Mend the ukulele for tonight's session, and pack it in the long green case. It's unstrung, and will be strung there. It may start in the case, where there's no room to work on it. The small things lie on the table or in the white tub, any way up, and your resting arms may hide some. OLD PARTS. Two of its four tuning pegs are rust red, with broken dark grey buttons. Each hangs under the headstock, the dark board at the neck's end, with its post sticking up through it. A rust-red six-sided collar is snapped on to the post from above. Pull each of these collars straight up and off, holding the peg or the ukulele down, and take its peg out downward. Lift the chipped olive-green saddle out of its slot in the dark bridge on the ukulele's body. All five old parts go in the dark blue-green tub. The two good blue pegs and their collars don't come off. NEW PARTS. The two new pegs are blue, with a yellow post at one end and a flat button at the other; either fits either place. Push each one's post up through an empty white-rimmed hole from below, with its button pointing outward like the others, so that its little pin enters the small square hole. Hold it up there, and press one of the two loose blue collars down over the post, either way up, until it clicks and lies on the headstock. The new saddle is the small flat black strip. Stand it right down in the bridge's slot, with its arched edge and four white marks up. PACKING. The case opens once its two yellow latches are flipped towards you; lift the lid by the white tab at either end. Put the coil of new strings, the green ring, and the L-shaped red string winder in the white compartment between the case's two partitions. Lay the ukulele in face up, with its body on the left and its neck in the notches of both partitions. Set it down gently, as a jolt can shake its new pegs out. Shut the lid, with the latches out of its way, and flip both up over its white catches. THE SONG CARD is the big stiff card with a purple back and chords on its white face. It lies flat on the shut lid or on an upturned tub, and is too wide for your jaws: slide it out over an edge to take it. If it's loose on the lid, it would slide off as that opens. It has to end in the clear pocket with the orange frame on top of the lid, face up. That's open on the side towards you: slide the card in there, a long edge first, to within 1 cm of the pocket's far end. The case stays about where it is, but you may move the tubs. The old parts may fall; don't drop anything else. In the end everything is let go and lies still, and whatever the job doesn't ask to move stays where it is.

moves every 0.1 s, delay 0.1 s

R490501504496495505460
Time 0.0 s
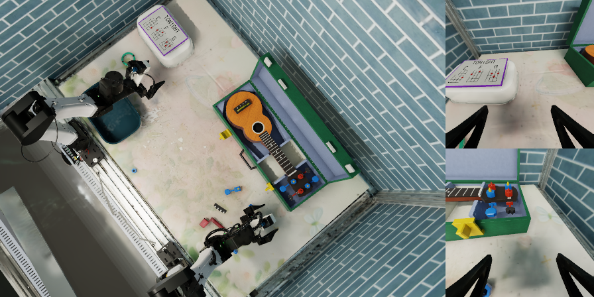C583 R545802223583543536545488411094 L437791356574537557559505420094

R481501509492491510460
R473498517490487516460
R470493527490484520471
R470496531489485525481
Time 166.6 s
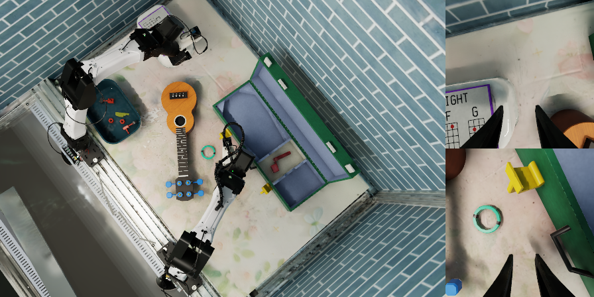C583 R506808276498592539599496515032 L465792380542587525546503411049

R483497523513511498500 L487490565500493493500
R485495523512510498500 L487491557501494494500
R487493523512510498500 L489492551501495494500
R492490522512508497500 L493492538501497495500
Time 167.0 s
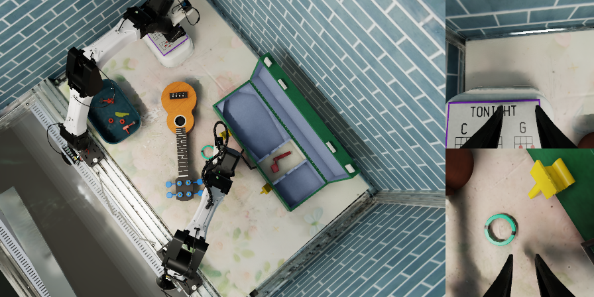C583 R497813278499590543600498507032 L459792403543585531557501418049

R496488519511507497500 L496492528501499495500
R501485517510505497500 L500492514501501496500
R504484516509504497500 L503491505501502497500
R505484514507503496500 L504490501501503497500
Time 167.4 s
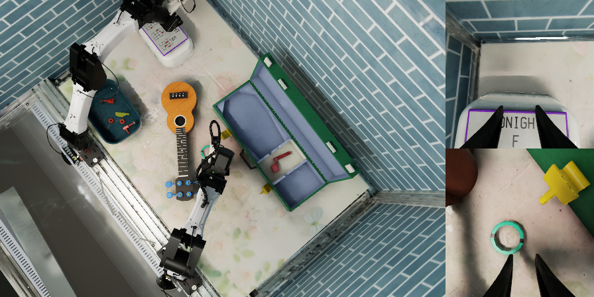C583 R494814280500588547600498502032 L456793412543584534561501421049

R504484512506502496500 L505490501501503497500
R504485510506502496500 L505490501501503497500
R504485511506502496500 L505490501501503497500
R503486510506501497500 L504491501501502498500
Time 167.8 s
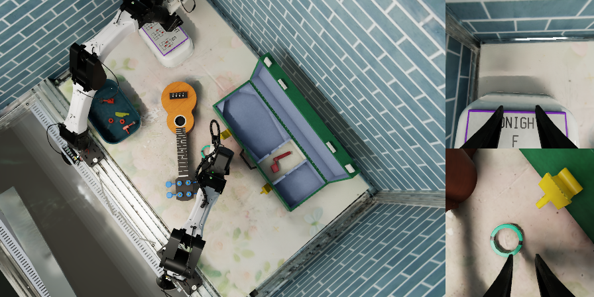C583 R495813281502588548600497501032 L457793412544583534561500421049

R503491507504501498500 L502494501
R502496504 L501498500
L499501500
hold
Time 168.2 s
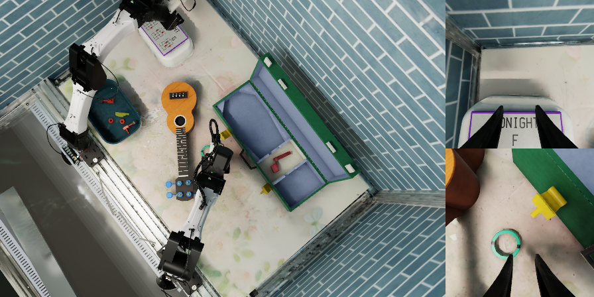C583 R496810283504585552600495500032 L458790412546582534559500420049

hold
hold
hold
hold
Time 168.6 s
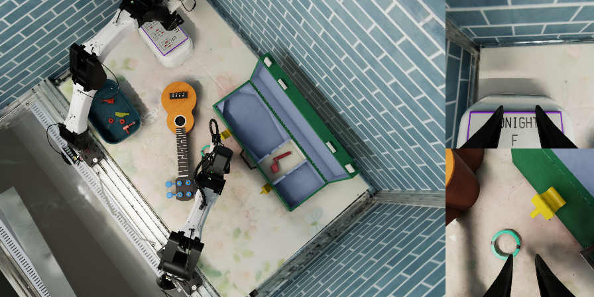C583 R496810283505585552600495499032 L458791412546582533559500419049

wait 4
R496507504 L500505502
R492512507 L499509503
R492514508 L499511504
R495520505 L499512504
R500525502 L499514503
R502525500497501501500 L499514502
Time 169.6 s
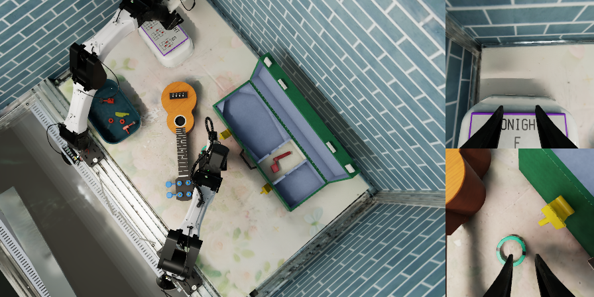C583 R493811286504584554600494501032 L457792413546582534560500420049

R501525499497501501500 L499515501
R500523498 L499516501
R500521497 L500514500
R500519496497500501500 L500516500
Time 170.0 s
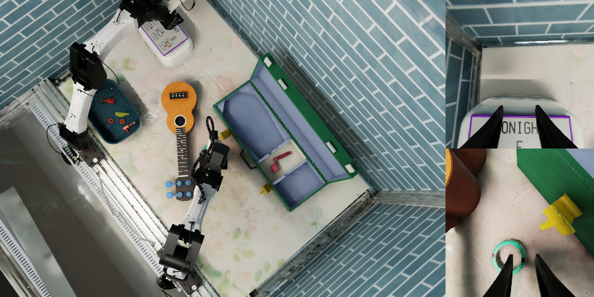C583 R494814288505584554600494500032 L457793414546582535560500420049

R499518494496500501500 L500517499
R499518493496500501500 L500516498
R499517493496500501500 L499514498
R499517493496500501500 L500511499
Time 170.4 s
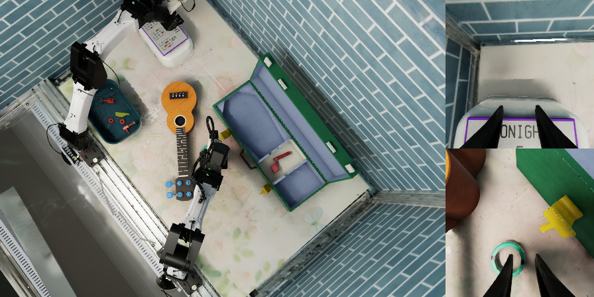C583 R494814288505584555600494500032 L457795414546582534560500420049

R499515493496500501500 L500509499
R499510495 L500508499
R500503498 L500509499
L500508498
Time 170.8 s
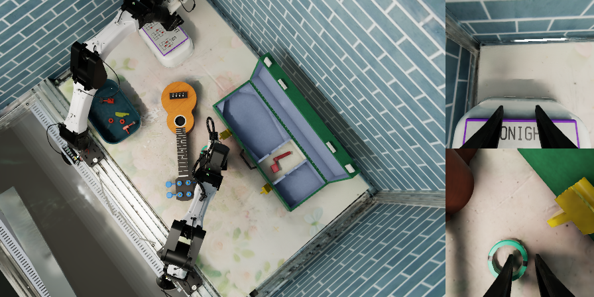C583 R493818287504585552600495500032 L457796414546582535560500420049

L500505499
L500502499
hold
hold
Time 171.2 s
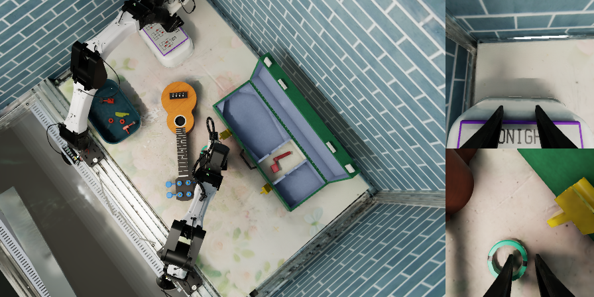C583 R493818287504585552600495500032 L457798414546582534560500420049

hold
hold
hold
R501500500500500500468 L497499497
R501500500500500500468 L493499495
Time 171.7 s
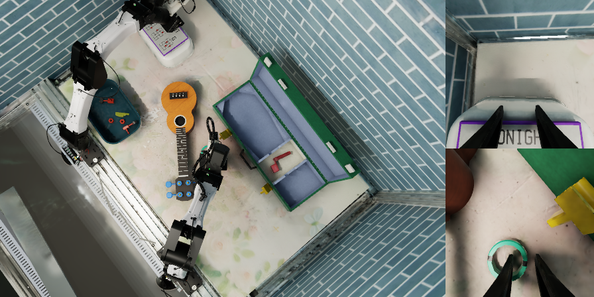C583 R493818287504585552600495500022 L457798413546582534560500420049

R500500500500500500488 L490497493
R500500500500500500493 L485494489
R500493500500500500493 L483494487
R500485499500500500493 L482495487498500502500
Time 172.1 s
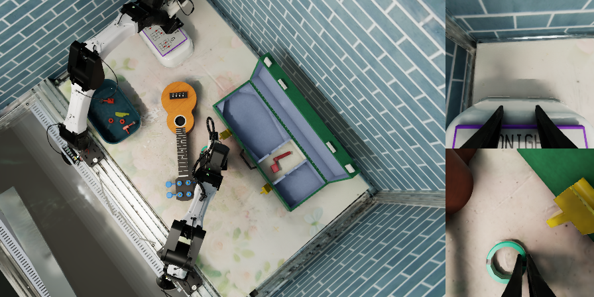C583 R493818287504585552600495500008 L456799413548581535559500419049

R500480499 L482495486498500502500
R500476500 L482495486498500502500
R511467495500510499493 L482496486497499503500
R523458492502519497493 L482496486497499503500
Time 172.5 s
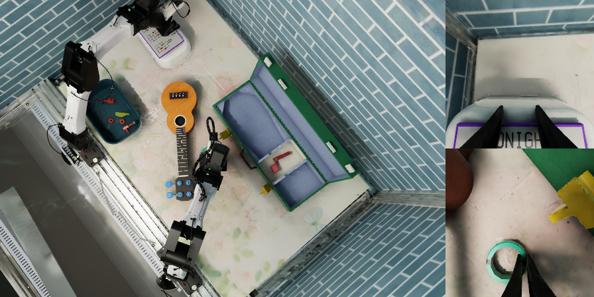C583 R493818285504587549600496500008 L453799410548580535558500419049

R538449488503531496493 L485497488497499503500
R549445486505540495493 L488497489497499503500
R560448485504547496493 L490497491497499503500
R565450484504551497493 L491497492497499503500
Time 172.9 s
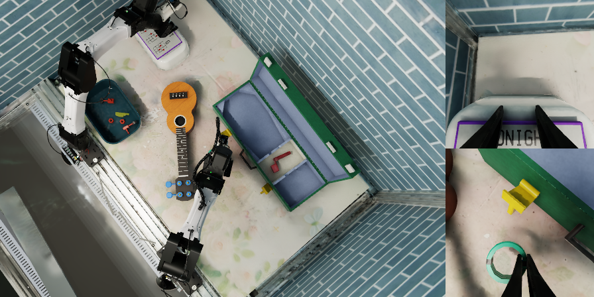C583 R502808280519587546596493473008 L451799409548580535558500419049

R569453486504554499493 L491497492497499503500
R570457486504555500493 L491497492497499503500
R570469486503555501493 L491497492497499502500
R569483483501555502493 L493497494498499502500
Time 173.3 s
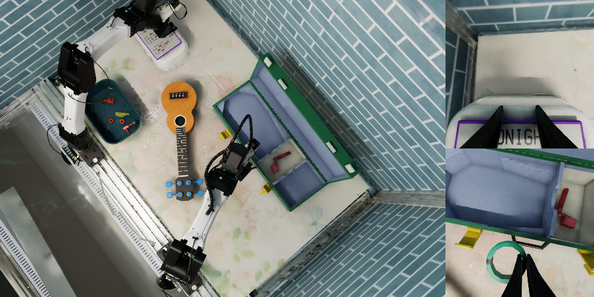C583 R523794277542584534570494429008 L450798408548581534558500419049

R565494479499553501493 L496498497
R563495478499552499493 L499498500
R556495478499547497493
R552495479500543495493
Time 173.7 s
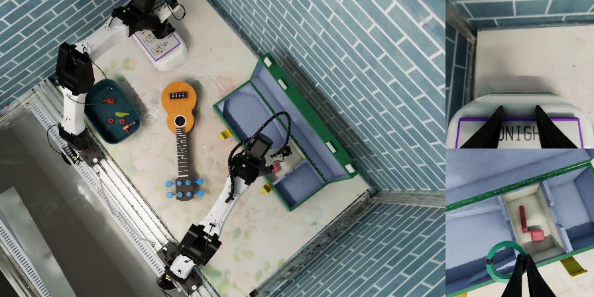C583 R544793275552584511527495404008 L448798407546582533558499419049

R541496479499536494493
R534497480499530494493 L501499501
R519495483498520495493
R509493486498512497493
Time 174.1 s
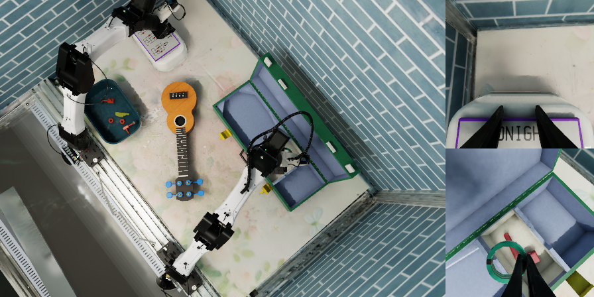C583 R557795272556582493493497400008 L448798407546582533558499419049

R503502488498507497493
R503511493499505497493
R503521494499504497493 L501498501
R504521497500503496493
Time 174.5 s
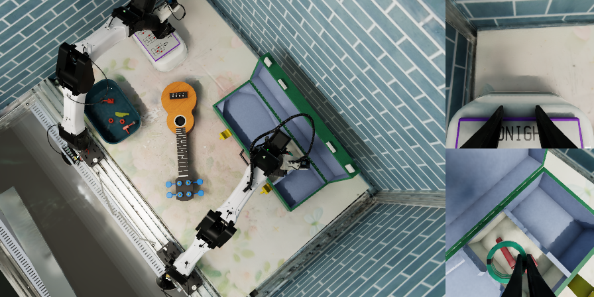C583 R557799269555583488487494401008 L448798407546582533558499419049

R507519499501503495493
R508517501502502494493
R508508501502502494493
R508501501502502495493
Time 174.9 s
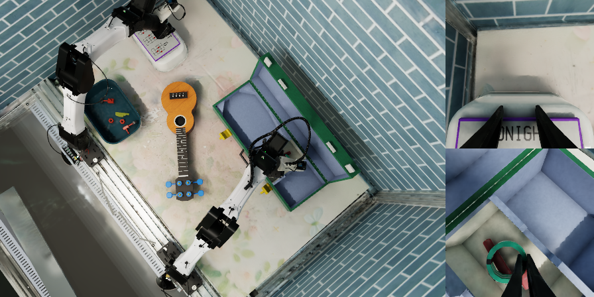C583 R557808268555583487487494401008 L448798407546582533558499419049

R504499499501502497493
R503499498
R502499497
R501499497
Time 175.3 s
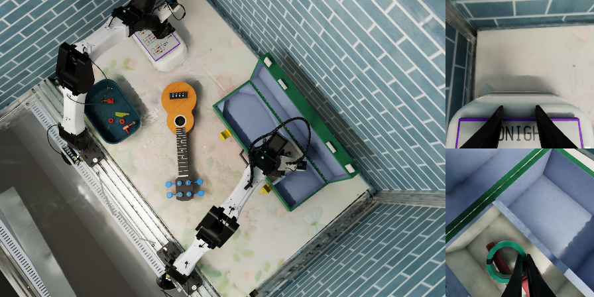C583 R558808269557581488486496401008 L448798407546582533558499419049

R501499497
R500499497
R500499497
R500499497
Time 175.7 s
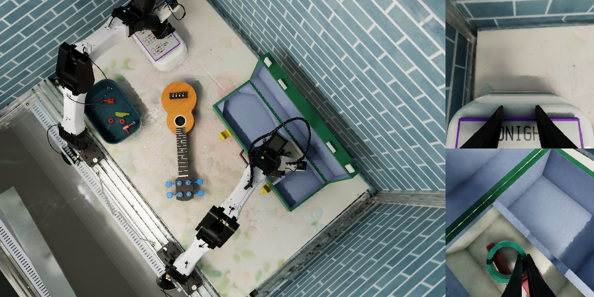C583 R559808269558581488485496401008 L448798407546582533558499419049

R500499498
R499500498
hold
hold
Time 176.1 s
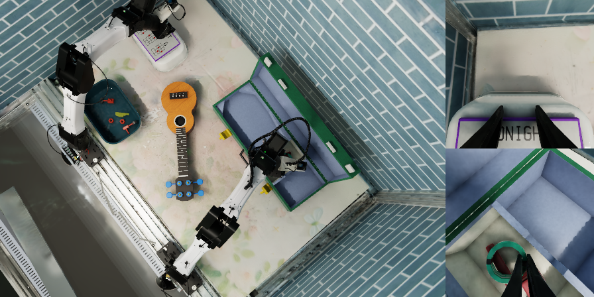C583 R559808269558580488485496401008 L448798407546582533558499419049

hold
hold
R499500499499500501514 L501498500
R499500499499500501510 L501497500
R499487499499500501508 L501497500
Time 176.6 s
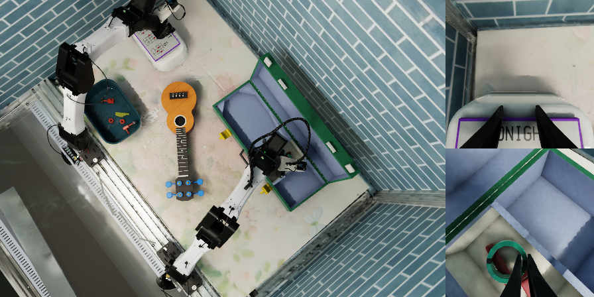C583 R558809268558581487485495401014 L448798407546582533559499419049

R501473502 L501496500
R503460504 L501497500
R505452507503500497500 L501497500
R503459504502500498500 L501497500
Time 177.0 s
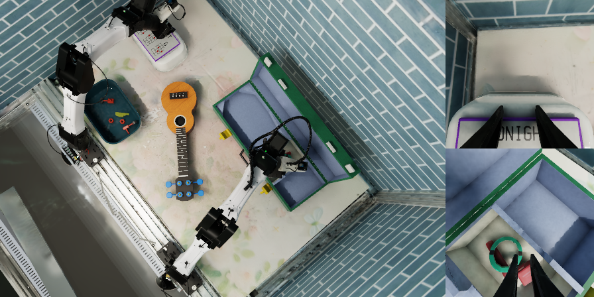C583 R558803268556581486485493401019 L448798407546582533559499419049

R501466502 L501497500
R485475503496494501500 L501496500
R470480507493488503500 L501497500
R449484512488479505500 L501497500
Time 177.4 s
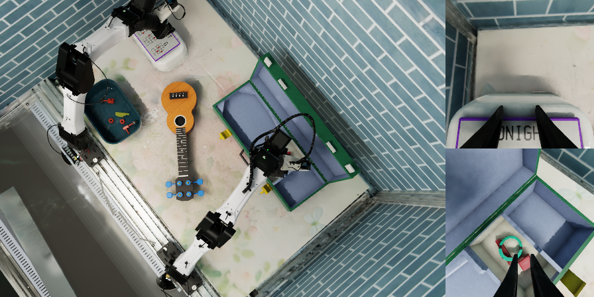C583 R557795268556582485486492401019 L448798407546583533559500419049

R435479517486473505500 L501497501
R426474519486468505500 L501497501
R425473519487466505500 L501497501
R424477517486465505500 L502497501
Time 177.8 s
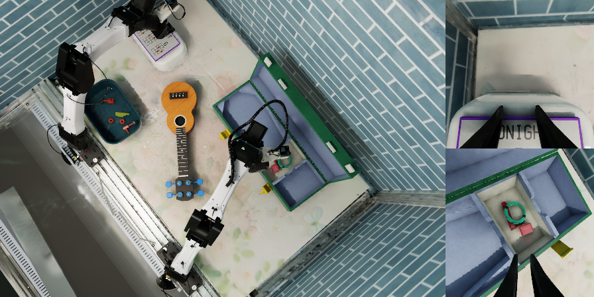C583 R537793272553583486514475404019 L448798407545583533559500419049

R424482517486464505500 L502497501
R423487517485462505500 L501498501
R422490517485461506500 L501498501
R422492518486461506500
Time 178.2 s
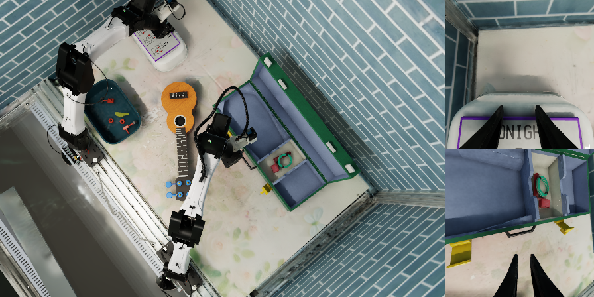C583 R513790278553584492549461422019 L448798407545583533559500419049

R423493518487462505500
R425496519488463505500
R426499521488464504500
R430505523489466503500
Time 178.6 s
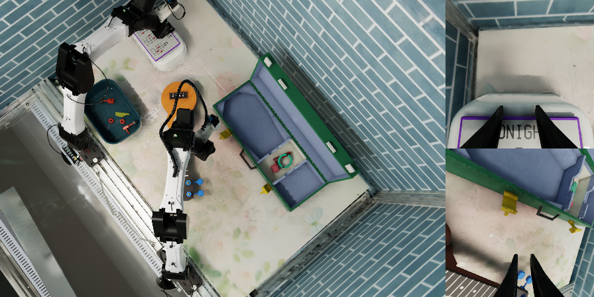C583 R489790284552585500575453454019 L448797407546583533559500419049

R433515524488467502500
R441525520487471501500
R447527518488474500500
R460524515491481500500
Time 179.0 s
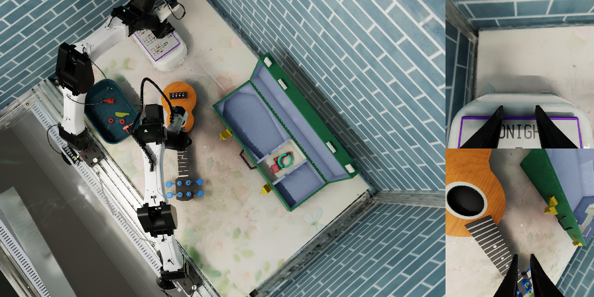C583 R469794292551585507585450486019 L448797407546583533559500419049

R469519513494485500500
R482511509497491501500
R490505506499495501500
R494501506500497501500
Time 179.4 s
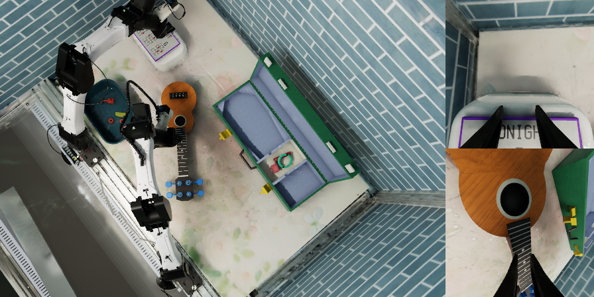C583 R461800295551586509586449502019 L448797407546582533559500419049

R495501505
R495501505
R495501505
R495502504
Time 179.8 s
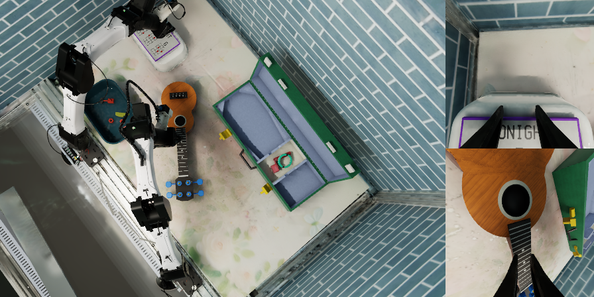C583 R461799296551586509586449503019 L448797407546582534559500419049

R496502502
R496502500
R498501500
hold
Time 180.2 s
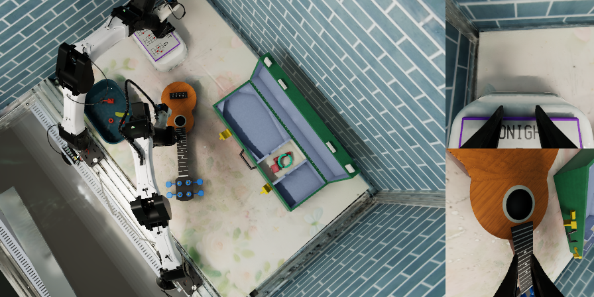C583 R460800297551586510586449503019 L448797407546582534559500419049

hold
hold
R500500500500500501540
R500500500500500501540
R500500500500501500527
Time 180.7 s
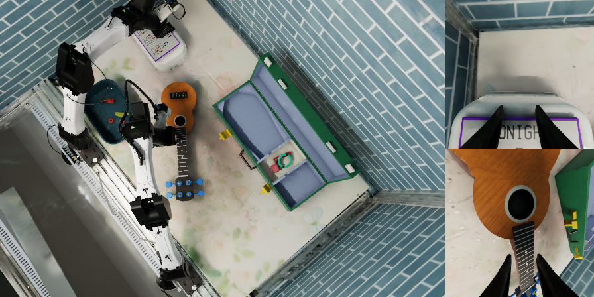C583 R459800297550586510586449504047 L448797407546582534559500419049

R501500500500501500507
hold
hold
hold
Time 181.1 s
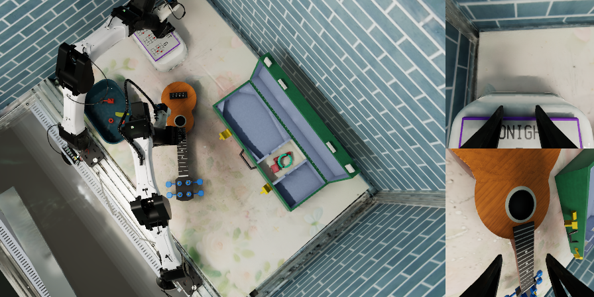C583 R459800297550586510586450504063 L448797407546582534559500419049

hold
R505509498498500500500 L497501498
R509517497495500500500 L494501495
R512524496492500500500 L491502492
R513527495491500499500 L488504490
R510522496492499500500 L489507492
R507514498495498500500 L489510494
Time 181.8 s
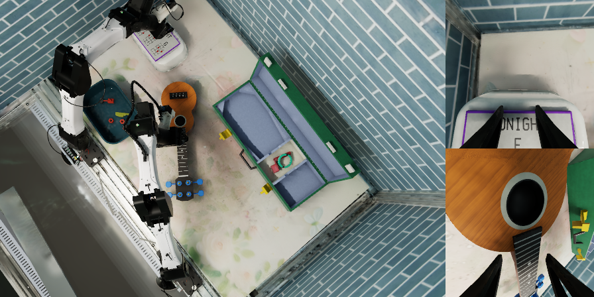C583 R462807295550586503586450506063 L447795406547581535559500419049

R506509499496498500500 L489511494
R505508499496498500500 L489512493
R505510499496498500500 L490510494
R504509499496498500500 L491509495
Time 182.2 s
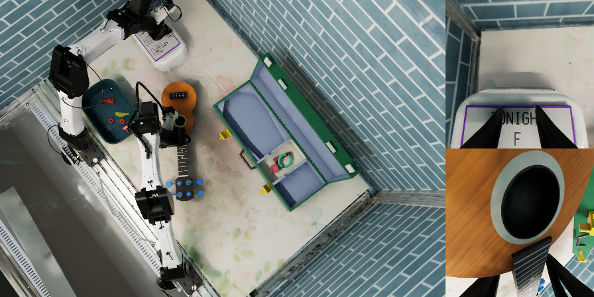C583 R464810295551586500586450508063 L446795404547581534559500419049

R504504499 L490509494
R503501499 L488510493
R502499499 L487510492
L489510494
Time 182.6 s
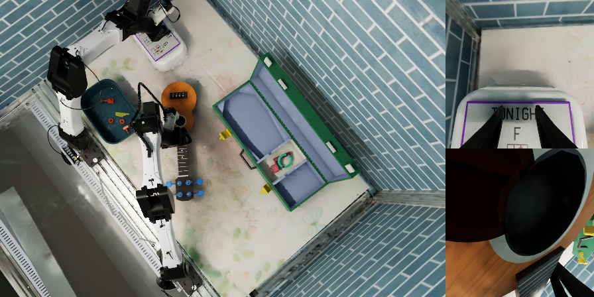C583 R465812295551586499586450510063 L444795403547581535559500419049

L492509496
L494510497
L494511496
L494511496
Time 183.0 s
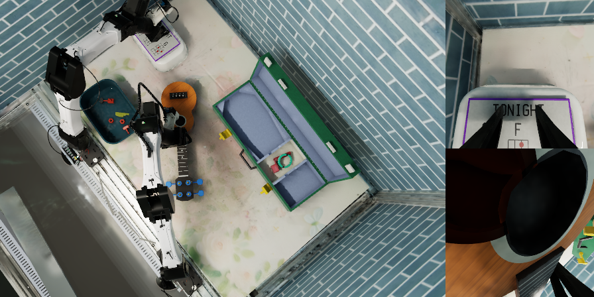C583 R465812295551586499586450511063 L444795403547581535559500419049

L494511496
L494509497
L496506499
L498503499
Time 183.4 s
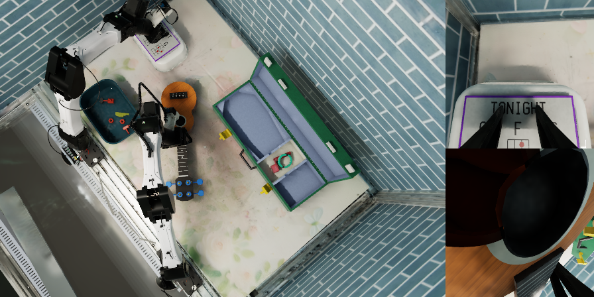C583 R465812295550586498586450511063 L442797402546582534559500419049

L499502499
hold
hold
hold
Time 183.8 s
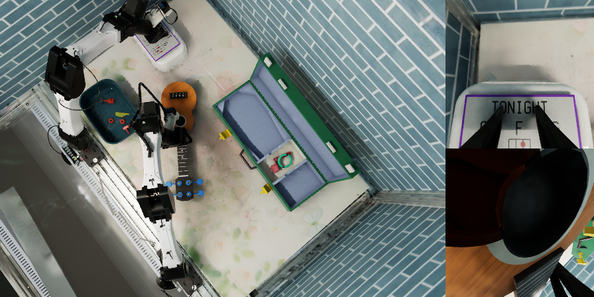C583 R465812295550586498586450511063 L442797402546582534559500419049

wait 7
R500499500500500500460
R500499500500500500460
R500499500500500500460
R500499500500500500460
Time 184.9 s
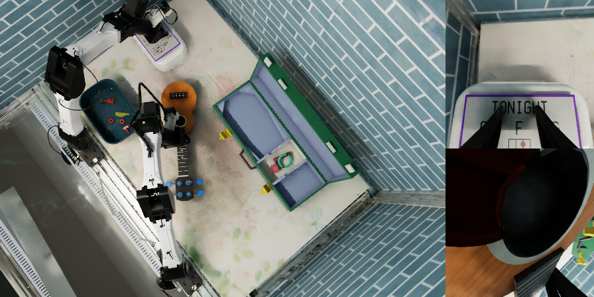C583 R465812295550586498586450511047 L442797402546582534559500419049

R500499500500500500460
R500494500 L500503499
R500490500 L500505499
R500483500502500500490 L500504499
